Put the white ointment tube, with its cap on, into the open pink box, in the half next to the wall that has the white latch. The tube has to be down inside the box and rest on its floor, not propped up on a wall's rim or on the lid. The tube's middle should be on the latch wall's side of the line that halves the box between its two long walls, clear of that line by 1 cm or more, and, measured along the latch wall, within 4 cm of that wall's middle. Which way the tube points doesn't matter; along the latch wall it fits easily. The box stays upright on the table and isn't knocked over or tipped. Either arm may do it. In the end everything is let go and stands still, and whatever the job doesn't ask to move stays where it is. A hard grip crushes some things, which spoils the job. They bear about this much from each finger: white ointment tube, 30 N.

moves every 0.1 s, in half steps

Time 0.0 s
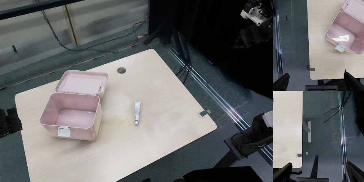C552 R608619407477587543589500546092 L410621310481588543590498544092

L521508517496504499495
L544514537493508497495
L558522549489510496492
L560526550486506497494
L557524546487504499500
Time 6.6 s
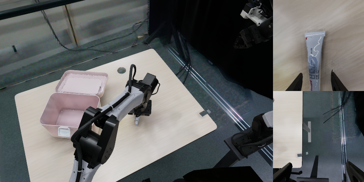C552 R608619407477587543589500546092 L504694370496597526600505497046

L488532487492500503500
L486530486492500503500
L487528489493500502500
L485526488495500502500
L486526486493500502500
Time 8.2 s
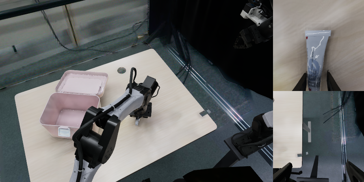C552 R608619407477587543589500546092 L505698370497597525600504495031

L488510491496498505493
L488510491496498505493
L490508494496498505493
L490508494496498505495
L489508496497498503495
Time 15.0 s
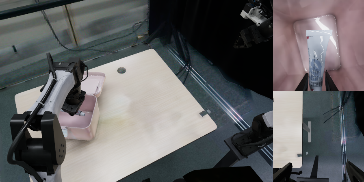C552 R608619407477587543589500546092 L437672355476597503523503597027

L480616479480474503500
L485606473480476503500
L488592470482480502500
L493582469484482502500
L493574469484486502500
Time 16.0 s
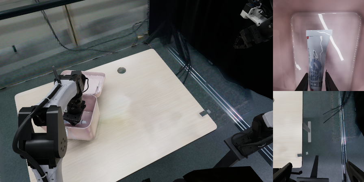C552 R608619407477587543589500546092 L435688354476597496506506600027

L495562470484494502500
L497556471484496502500
L496548473484496502500
L498544473484496502500
L498544473484498502500
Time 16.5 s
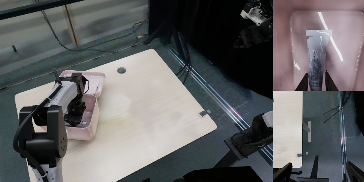C552 R608619407477587543589500546092 L435690353476597495504506600027

L498544473484498502500
L498544473484498502500
L496536477487498501500
L497520486493500502500
L496504494
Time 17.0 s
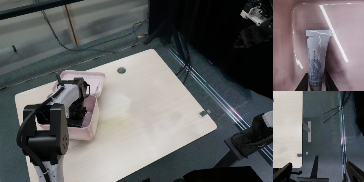C552 R608619407477587543589500546092 L435696350476596488503513599026

L496498499
L497498501
L497498501
hold
hold
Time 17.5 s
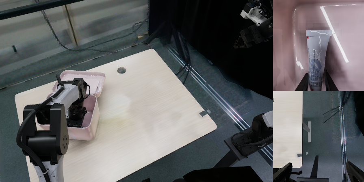C552 R608619407477587543589500546092 L434696349475596488503513599026

hold
hold
L501496503
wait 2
L501496503500500500514
L499494502500500500512
L500478506502500501506
L500460511506500502500
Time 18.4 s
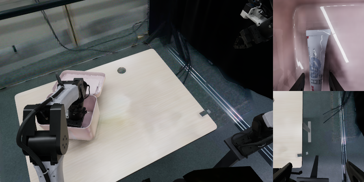C552 R608619407477587543589500546092 L434695349475596488503513599038

L500422517512500503500
L500388522518500503500
L500358526526500504500
L502346529531500504500
L502348522529500503500
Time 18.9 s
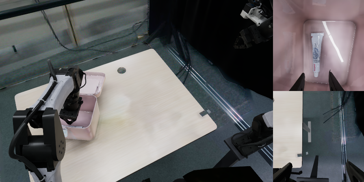C552 R608619407477587543589500546092 L434676352474596495503506600038

L504356517527500502500
L504378512525500503500
L505392509523500503500
L505428504516500502500
L507454503513500501500
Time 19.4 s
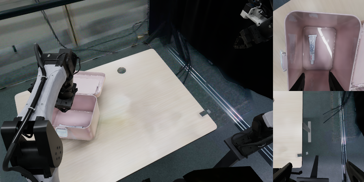C552 R608619407477587543589500546092 L433658354472596506503495600038

L508472501508500501500
L508476501506500500500
L506476500
L506476500506500500500
L506478500
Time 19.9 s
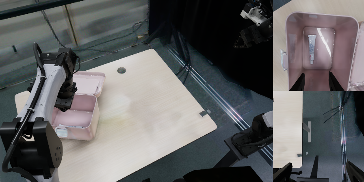C552 R608619407477587543589500546092 L433656354472596507502493600038

L504482500
L502490501
hold
hold
hold
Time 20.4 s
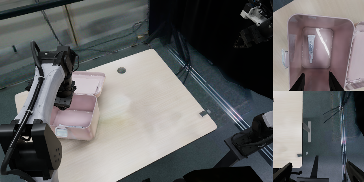C552 R608619407477587543589500546092 L433654354472596509502491600038

hold
hold
hold
hold
hold
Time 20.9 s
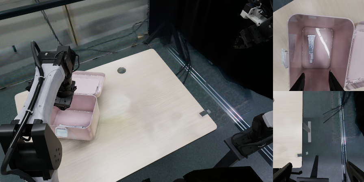C552 R608619407477587543589500546092 L433654354472596509502491600038

hold
hold
hold
hold
hold
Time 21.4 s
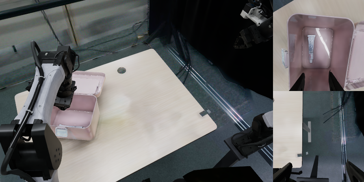C552 R608619407477587543589500546092 L433654354472596509502491600038

done
